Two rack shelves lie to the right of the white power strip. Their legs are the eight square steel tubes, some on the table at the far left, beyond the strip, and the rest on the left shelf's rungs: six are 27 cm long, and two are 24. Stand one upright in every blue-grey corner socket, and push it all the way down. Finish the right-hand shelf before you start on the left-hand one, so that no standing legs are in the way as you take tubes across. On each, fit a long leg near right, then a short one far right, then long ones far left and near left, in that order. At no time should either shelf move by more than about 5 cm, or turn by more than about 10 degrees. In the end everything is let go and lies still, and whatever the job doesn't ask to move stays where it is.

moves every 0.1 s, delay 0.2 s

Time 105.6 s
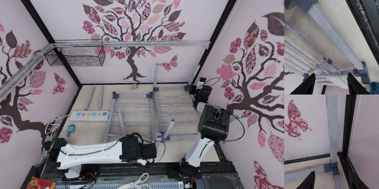C551 R602656403511517598599505488057 L479667289486593533452523415057

L491490519495446475500
L494490519496446475500
L496490520497446475500
L498490520497446475500
L499491520497446476500
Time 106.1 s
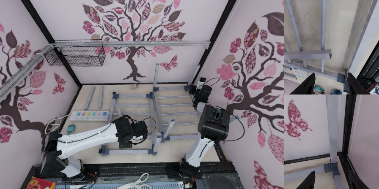C551 R602656403511517598599505488057 L471669302486597520523523405057

L500491520497446476505
L501493520497446477505
L501495520496446478500
L502498518495446480500
L503501517493446481500
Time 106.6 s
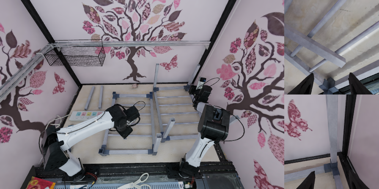C551 R602656403511517598599505488057 L466671314495599511582511444062

L503504514491448482500
L503505511489449483500
L504502506490457485500
L507499503492465487500
L509497499495478489500
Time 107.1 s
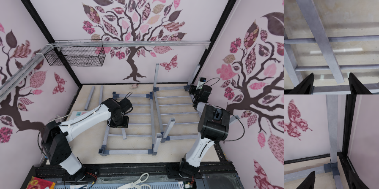C551 R602656403511517598599505488057 L462676322505600502600495508062

L509496497497487491500
L509494496498493492500
L509492496500497493500
L508491496500499494500
L508491495500500494500
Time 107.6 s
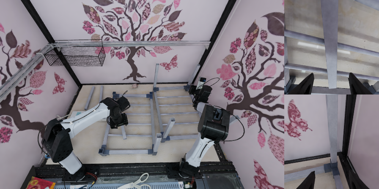C551 R602656403511517598599505488057 L462679323509600499595491529062

L508490495500501494500
L507490495501501495500
L506490496501501495500
L504491497501501496500
L504490498502501497500
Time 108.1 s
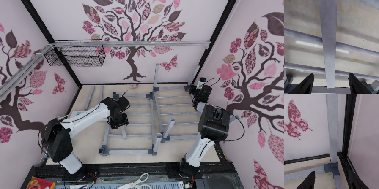C551 R602656403511517598599505488057 L463679323512599498595490530062

L503492499502501498500
L501495500
hold
hold
hold
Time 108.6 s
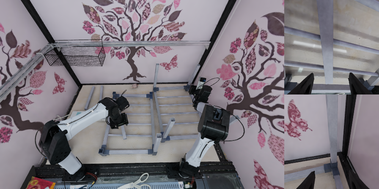C551 R602656403511517598599505488057 L464676322514599499595486529062

L501511499497500503500
L501522497494500505500
L500533496491500508500
L499541495489500510500
L498540495489500509500
L497535495491499508500
L498523496494499506500
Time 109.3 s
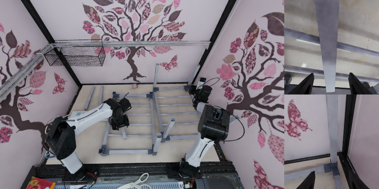C551 R602656403511517598599505488057 L464685321508599490595495530062

L498516497496499504500
L498507497498500503460
L499502498499500501460
L499502498499500502460
L499502498499500502477
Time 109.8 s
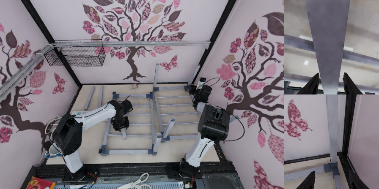C551 R602656403511517598599505488057 L464689321506599488595498531023

L499502498499500502481
L499502498499500502481
L498502498499500502481
L498502498
L498502498
L498502498
L498502499
L498502500
L498502500
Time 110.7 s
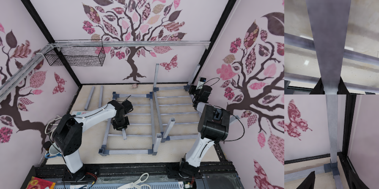C551 R602656403511517598599505488057 L464689321505599488595499530020

L498502500
L499502500
L499502500
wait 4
L499490501502502500490
L498479502504505500490
L503469509510510499490
L511461518517514496490
L527449533529520492490
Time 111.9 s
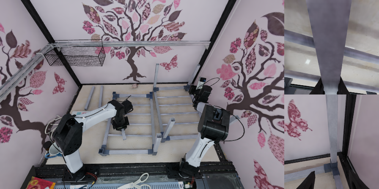C551 R602656403511517598599505488057 L463687320502599487596502529020

L539437545538525488490
L556422561549526485490
L568411573557526483490
L574407579562522484490
L577404582565518484490
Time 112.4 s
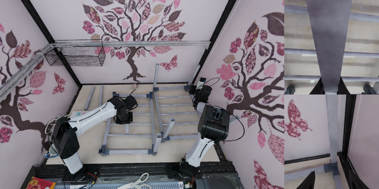C551 R602656403511517598599505488057 L476672333510597520599489501020

L577404583566510485490
L578406584565504485490
L574414579562497484490
L569416572560493481490
L559416562557490477490
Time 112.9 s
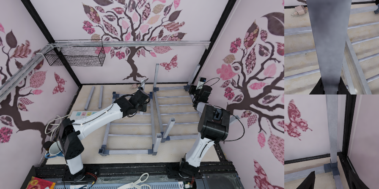C551 R602656403511517598599505488057 L503654359526565571596488475020

L553411555555488473490
L544419544550488471490
L536428535546489470490
L527455524537492475490
L521477518529494480490
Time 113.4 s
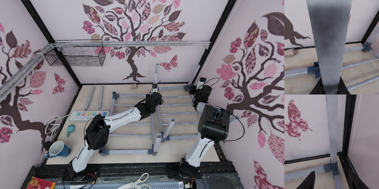C551 R602656403511517598599505488057 L525651379525520595597488477020

L513491511521496486490
L508496506515498489490
L503477501513499489490
L502457499513499488490
L501444498513500487490
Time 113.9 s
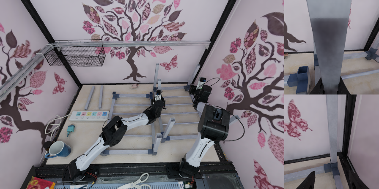C551 R602656403511517598599505488057 L531669385521508597597489480020

L502443498513500487490
L502446498512500487490
L502446498512500488490
L501450498511500488490
L500458497509500490490
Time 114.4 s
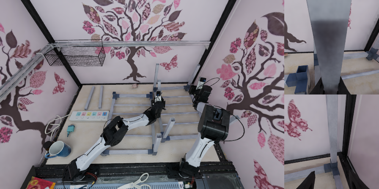C551 R602656403511517598599505488057 L531666385521504598597488480020

L499467498507500492490
L499473498505500493490
L499477499504500494490
L499481499502501496490
L499486499502501497490
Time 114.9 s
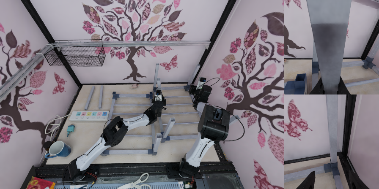C551 R602656403511517598599505488057 L532659385520496598596483480020

L500492499
hold
L501510501
L501512501498501503490
L501512501498501503490
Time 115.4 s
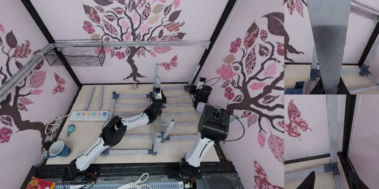C551 R602656403511517598599505488057 L531653385520492598595479479020

L501512501498501503490
L501512501498501503490
L501511501498500503490
L501511500498500502490
L501510500
L500509501
L500508501
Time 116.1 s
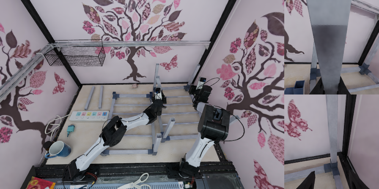C551 R602656403511517598599505488057 L531653385521493598596480479020

L500507500
L501507500
L500506500
L500505501
L500504501
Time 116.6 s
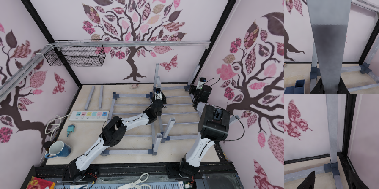C551 R602656403511517598599505488057 L531654385521494598596481479020

L500504500
L501504500
L500504500
L500504501
L500504501
L500503500
L500502500
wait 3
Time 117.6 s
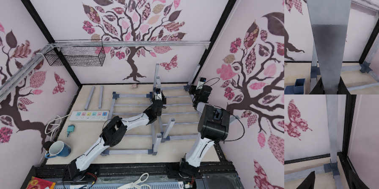C551 R602656403511517598599505488057 L532655385521494598596481479020

L489497509500496501490
L479495519499491502490
L469493529500487501490
L460490539500484500490
L458491541501484499490
L461494538501486499490
L472496526502490499490
L482496517502493498490
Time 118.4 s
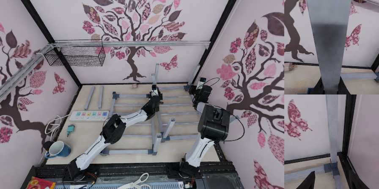C551 R602656403511517598599505488057 L520655397506494600598480493020

L491499508502496499490
L495500504502497498490
L495501503502498498490
L495501503503498498490
L495502502503498498490
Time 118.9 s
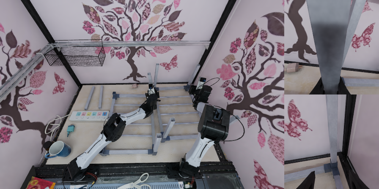C551 R602656403511517598599505488057 L516660400502495600598481497020

L495504502502498498490
L495509502501498500490
L495514502
L494515502
L493516501499498502490
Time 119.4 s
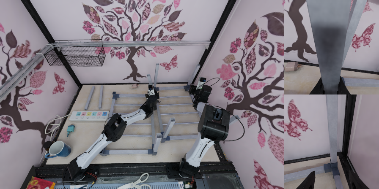C551 R602656403511517598599505488057 L516661400502493600598478497020

L490516500498498504490
L487516500497498505490
L484516501495498506490
L483516501494498508490
L487515502494498508490
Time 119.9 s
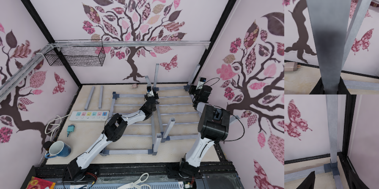C551 R602656403511517598599505488057 L514662399501488599596473496020

L491514503494499508490
L495513503494499508490
L496513503494499509490
L496513503493499509490
L496513503493499509490
